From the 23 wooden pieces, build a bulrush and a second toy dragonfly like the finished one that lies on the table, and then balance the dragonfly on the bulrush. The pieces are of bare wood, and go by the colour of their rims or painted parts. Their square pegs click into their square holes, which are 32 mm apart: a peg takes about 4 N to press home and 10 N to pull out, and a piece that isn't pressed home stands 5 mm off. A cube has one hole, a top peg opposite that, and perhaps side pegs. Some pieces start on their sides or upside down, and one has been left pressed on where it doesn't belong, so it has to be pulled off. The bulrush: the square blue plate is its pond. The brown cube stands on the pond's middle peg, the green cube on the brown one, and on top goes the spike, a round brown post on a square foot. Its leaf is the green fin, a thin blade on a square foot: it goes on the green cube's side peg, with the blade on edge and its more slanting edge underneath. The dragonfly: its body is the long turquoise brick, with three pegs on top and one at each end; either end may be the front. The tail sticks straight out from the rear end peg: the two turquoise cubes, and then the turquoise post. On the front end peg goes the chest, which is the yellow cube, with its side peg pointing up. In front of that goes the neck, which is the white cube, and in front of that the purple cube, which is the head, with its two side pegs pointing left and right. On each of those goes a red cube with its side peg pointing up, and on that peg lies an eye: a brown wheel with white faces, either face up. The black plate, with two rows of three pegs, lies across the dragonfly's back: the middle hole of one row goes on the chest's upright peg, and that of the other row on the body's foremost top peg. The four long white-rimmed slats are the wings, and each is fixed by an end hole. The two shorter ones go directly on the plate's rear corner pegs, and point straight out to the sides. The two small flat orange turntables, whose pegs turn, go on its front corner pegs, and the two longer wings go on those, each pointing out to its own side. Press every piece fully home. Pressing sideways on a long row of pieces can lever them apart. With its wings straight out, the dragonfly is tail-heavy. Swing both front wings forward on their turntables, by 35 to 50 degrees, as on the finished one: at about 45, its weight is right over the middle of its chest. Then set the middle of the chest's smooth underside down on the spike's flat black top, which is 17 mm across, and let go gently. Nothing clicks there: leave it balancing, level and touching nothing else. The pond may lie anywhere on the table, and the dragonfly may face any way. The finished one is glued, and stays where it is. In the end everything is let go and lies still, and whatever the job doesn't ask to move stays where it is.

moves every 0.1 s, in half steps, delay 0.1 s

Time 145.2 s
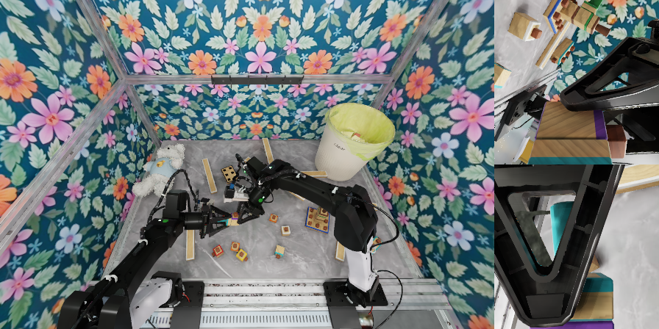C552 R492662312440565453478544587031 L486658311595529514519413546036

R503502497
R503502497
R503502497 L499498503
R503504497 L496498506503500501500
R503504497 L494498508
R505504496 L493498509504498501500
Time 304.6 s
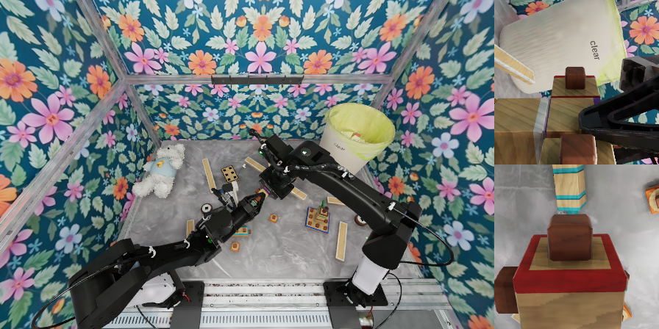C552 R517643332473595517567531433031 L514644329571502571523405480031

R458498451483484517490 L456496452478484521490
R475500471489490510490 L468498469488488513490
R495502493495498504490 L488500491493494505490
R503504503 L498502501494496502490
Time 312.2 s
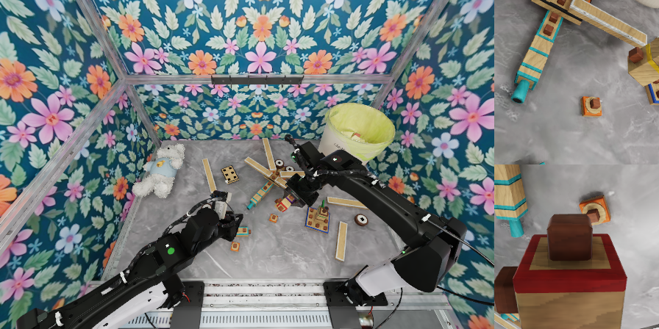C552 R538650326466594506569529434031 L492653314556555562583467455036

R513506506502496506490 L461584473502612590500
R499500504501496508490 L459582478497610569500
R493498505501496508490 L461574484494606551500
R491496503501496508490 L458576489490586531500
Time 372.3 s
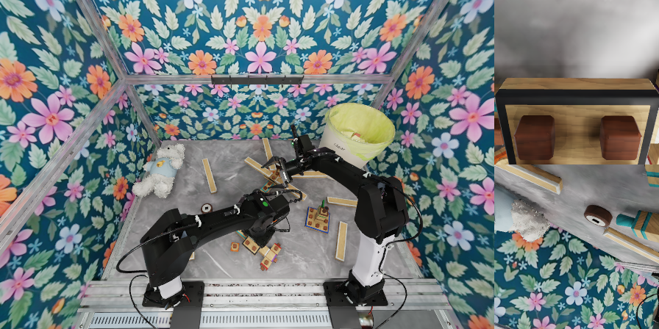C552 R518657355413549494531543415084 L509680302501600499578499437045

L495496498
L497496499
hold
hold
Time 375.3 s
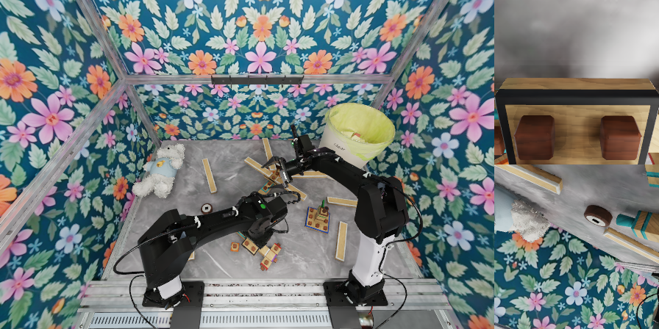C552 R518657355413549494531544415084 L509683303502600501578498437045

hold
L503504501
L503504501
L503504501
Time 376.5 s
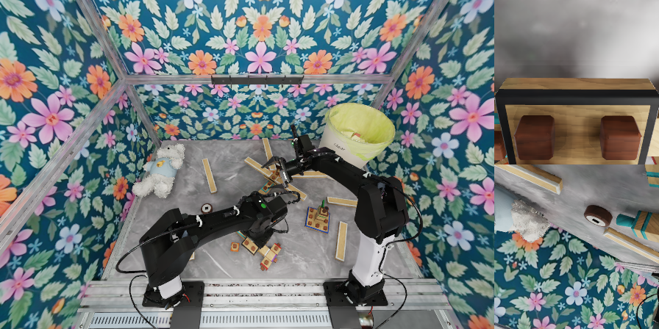C552 R518657355413549494531544415084 L509683303502600500577499436045

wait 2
L499506498
L497514497497500503490
L497516497498500505490
L497518497496500506490
L494516496
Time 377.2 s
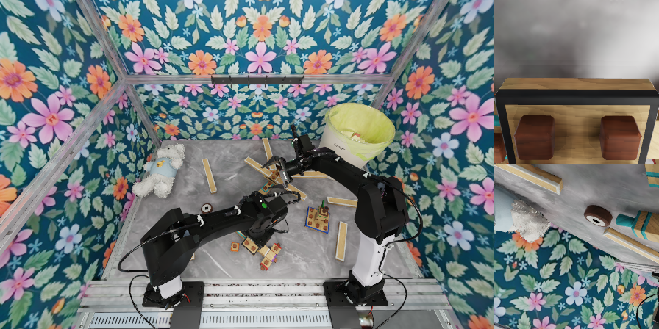C552 R518657355413549494531544415084 L509684303501600500577499436045

L494516496
L494516496
L494516496
L494516496
L494516496
L494516496
L494514496
L494516496
L494516496
L494516496
L494514496
L494514496
L497496497500500500490
L499476498503500497490
L499478498
L503480501502500495490
L500486500
L500492500
L499492498
L499490498
L497490499
L497492499
L497490499
L497490497
L497492499
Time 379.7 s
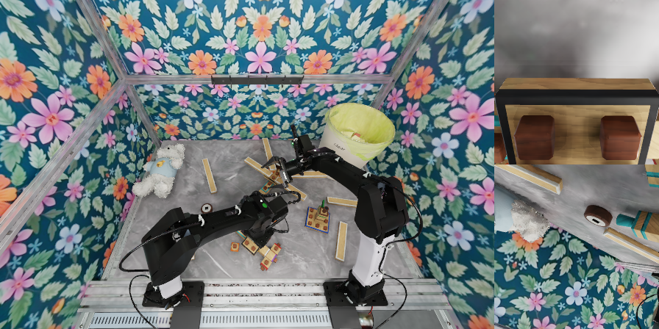C552 R518657355413549494531544415084 L509684303501600500577499436045

L499492498
L502492499
L502492499
L502494499
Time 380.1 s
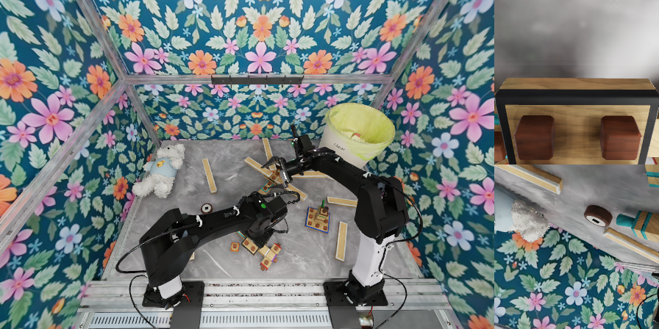C552 R518657355413549494531544415084 L509683303502600501577499436045

L502496499
hold
hold
L499500498
L499500498498498501490
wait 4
L497508499498500505490
L497516499496500506490
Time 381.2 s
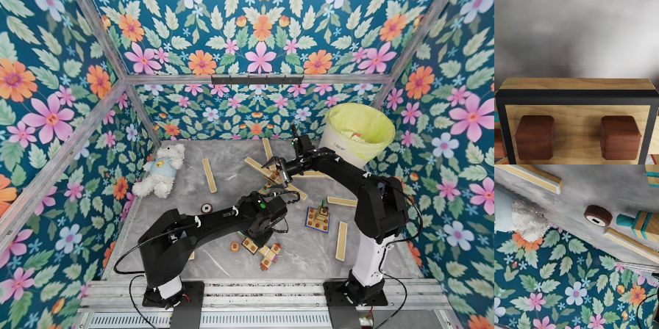C552 R518657355413549494531544415084 L509683303502600501577499436045

L497518499496500508490
L499522498496500508490
L500520500496500506490
L500516500
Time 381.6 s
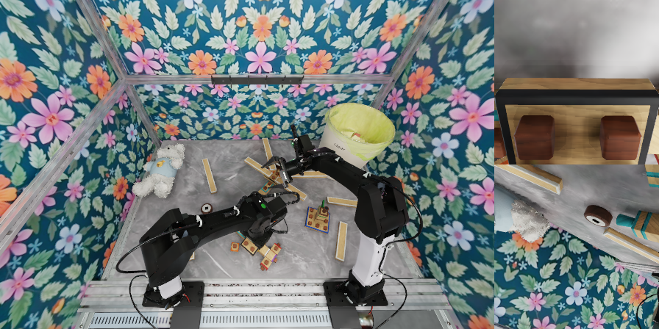C552 R518657355413549494531544415084 L508684303501600500577499436045

L500514500
L500514500
L500514500
L500514500
L500514500
L500514500
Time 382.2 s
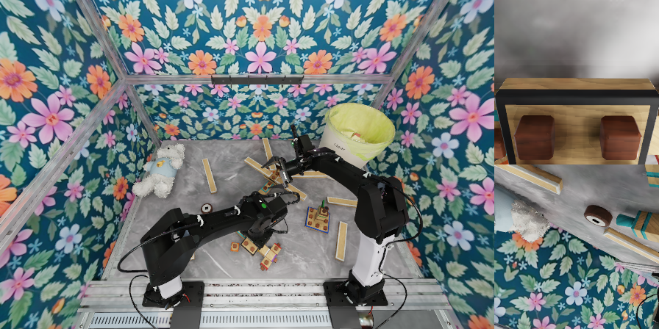C552 R518657355413549494531544415084 L508684303500600499577499436045

L500514500
L497514499
L497512499
L497512499
L497512499
L500494500502500499490
L503474501502500495490
L503476503502500495490
L506478504504500494490
L505484502504500494490
L504490501
L504490501
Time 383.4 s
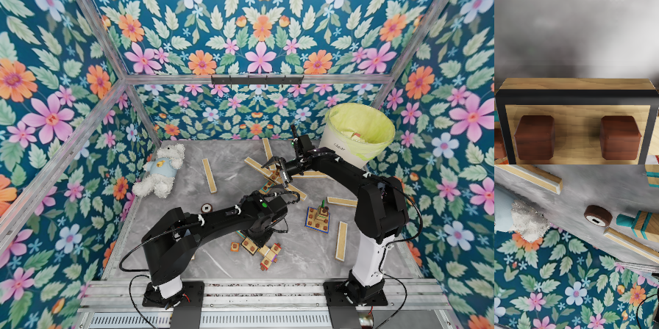C552 R518657355413549494531544415084 L508684303500600499577499437045

L503490501
L500488500
L499488498
L499488498
L499488498
L502488499
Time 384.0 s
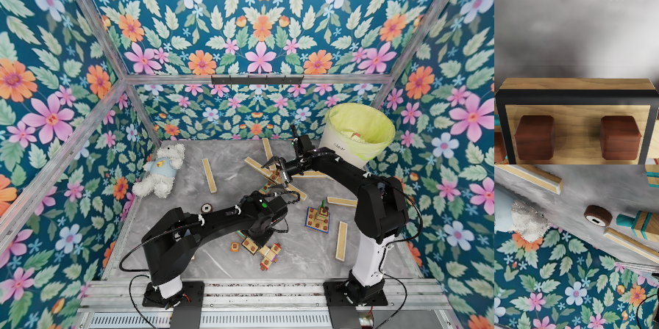C552 R518657355413549494531544415084 L509684303501600499577499437045

L502486499
L502488499
L500492500
hold
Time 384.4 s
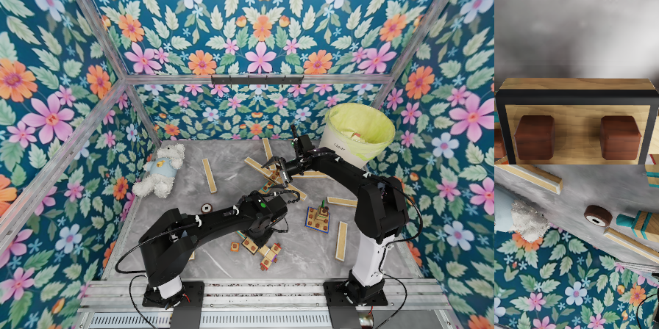C552 R518657355413549494531544415084 L509682303502600500577498437045

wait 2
L500504500499500503490
L500508500
L500508500
L500508500
L500508500
L501508502
L498508501
L500506500
L500506500
L501504502
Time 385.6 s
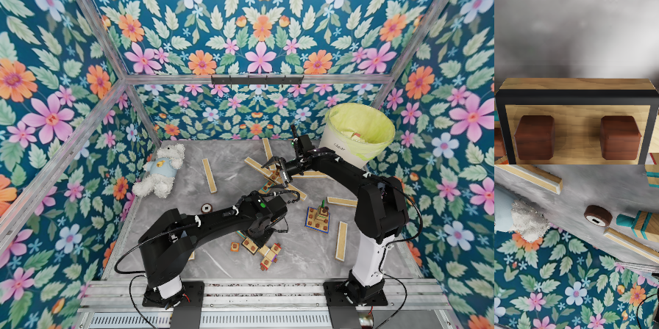C552 R518657355413549494531544415084 L509683303502600500577498437045

hold
hold
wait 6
L501500502499500503490
L500504500
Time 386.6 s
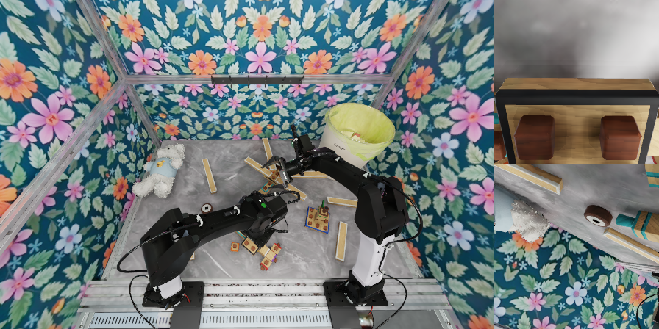C552 R518657355413549494531544415084 L509683303502600500577498437045

L497508499
L495510498
L495510498498500505490
L495512498
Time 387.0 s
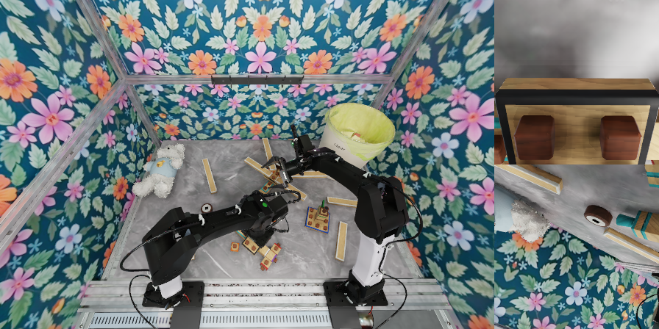C552 R518657355413549494531544415084 L509684303501600499577499437045

L495512498
L495512498
L495512498
L495512498
L495510498
L495510498
L495510498
L495510498
L495510498
L495510498
L495510498
L495510498
L495510498
L495500498500500500490
L495492498501498497490
L494490496
L495490493
L495492491
L494496494
L492496494
L494496494
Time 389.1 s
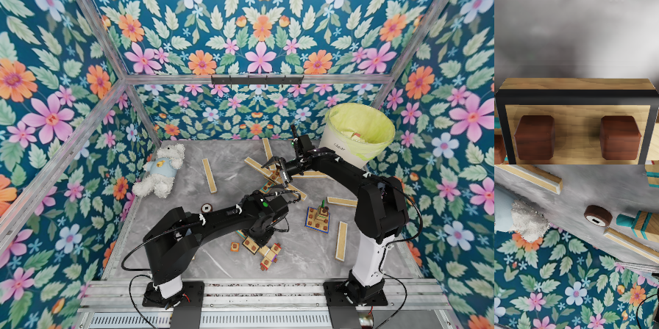C552 R518657355413549494531544415084 L509684303501600499578499437045

L492496494
L492496494
L492496494
L494496494
L494496494
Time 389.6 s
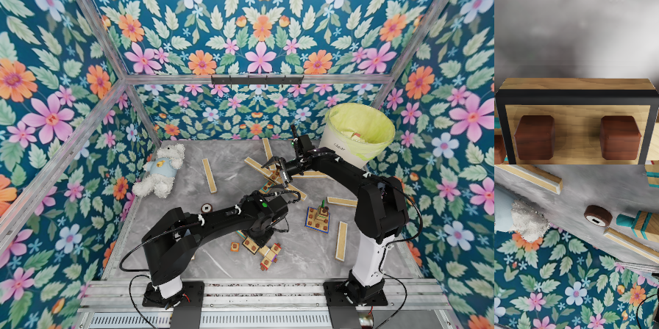C552 R518657355413549494531544415084 L509684303502600500578499437045

L494496496
L496496495
L499494496
L502490499
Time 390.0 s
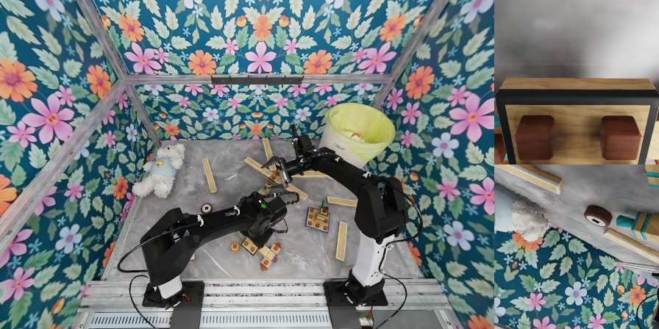C552 R518657355413549494531544415084 L508684303501600499578499438045

L502490499
L502490499
L502496499498502501490
L502500499
L503504501499502503490
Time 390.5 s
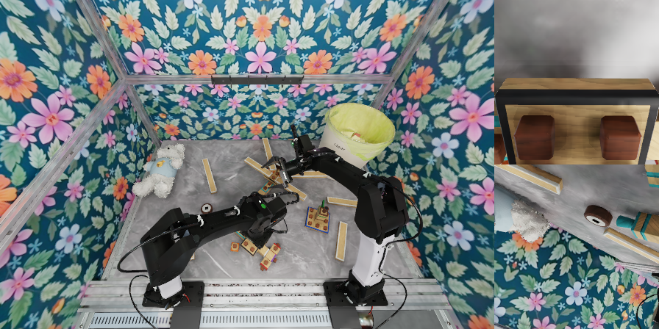C552 R518657355413549494531544415084 L508684303501600499578499438045

L504508501497502503490
L504508501
L504508501
L504508501
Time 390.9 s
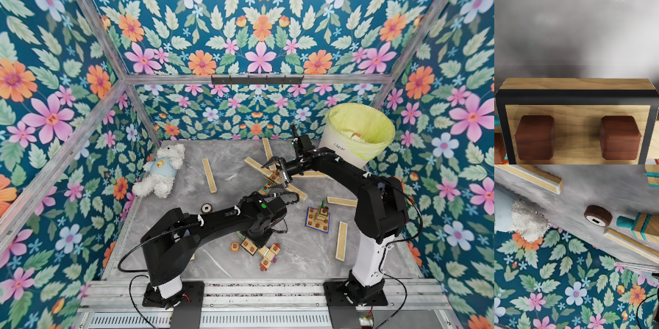C552 R518657355413549494531544415084 L508684302500600499578499438045

L504508501
L504508501
L504508501
L503508501
L503504501
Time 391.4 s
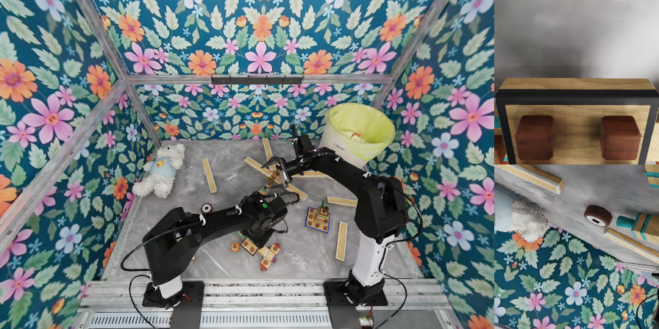C552 R518657355413549494531544415084 L508685302499600498578500438045

hold
hold
hold
L495518498499500503490
L489536493496500508490
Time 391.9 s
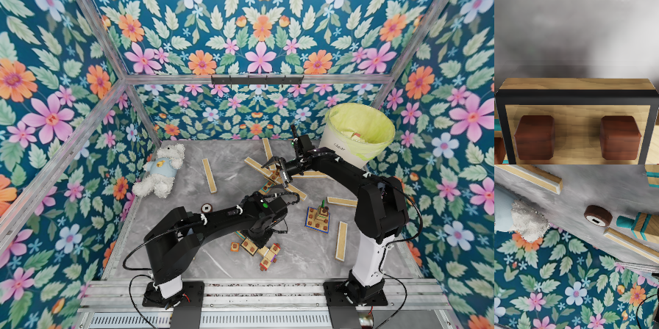C552 R518657355413549494531544415084 L508685302498600498578500437045

L489536493496500508490
L489534493496500508490
L489532493496500508490
L489530493496500506490
L497516497499500503490
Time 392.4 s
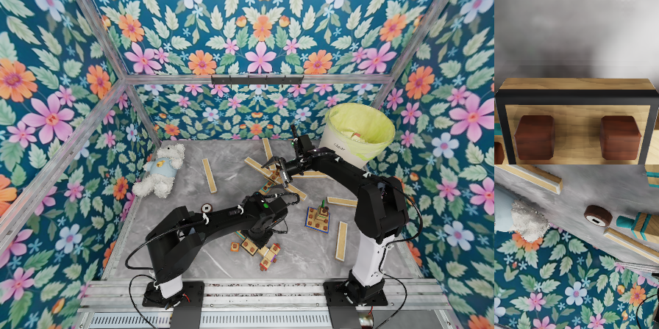C552 R518657355413549494531544415084 L508686302498600497578500437045

L503504501501500497490
hold
hold
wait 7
L500502500502500499514
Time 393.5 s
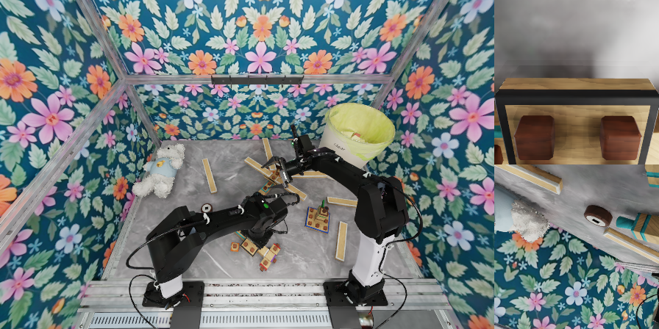C552 R518657355413549494531544415084 L508686302498600497578500437045

hold
hold
L502500499500500500492
L500500500500500500491
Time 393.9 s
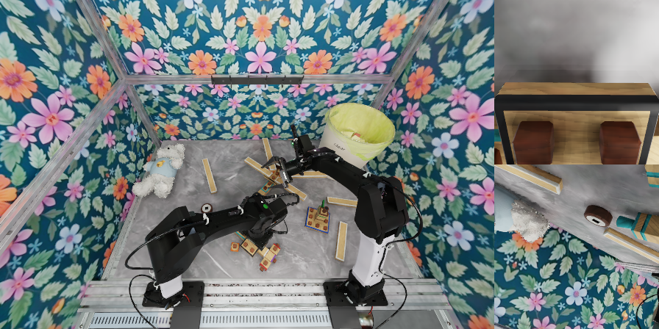C552 R518657355413549494531544415084 L508687303498600498578500437056

L499500498500500500494
hold
hold
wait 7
R523496492499496496474 L497500497499500503510
